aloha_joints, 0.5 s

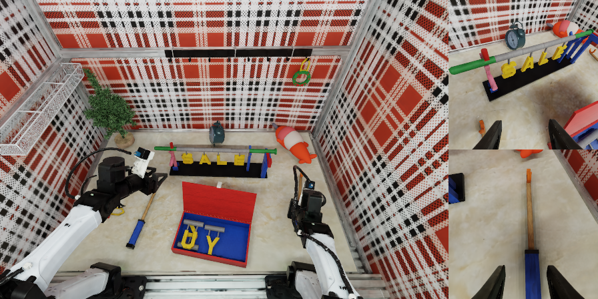R joints -9 52 21 -15 5 5, 263 -363 87, 69 -20 -70, -28 -96 0, 44. L joints -12 63 46 -14 21 5, 327 173 218, 70 -52 -49, -54 -84 12, 52. Camera -124 -61 882, 65 -1 -76, -1 -100 0
[-0.211, 1.107, 0.794, -0.252, 0.373, 0.087, 0.59, -0.162, 0.907, 0.372, -0.254, 0.087, 0.086, 0.51]

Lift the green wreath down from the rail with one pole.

[-0.062, 0.864, 0.675, -0.173, 0.883, 0.169, 0.59, -0.258, 0.919, 0.322, -0.188, 0.009, 0.016, 0.51]
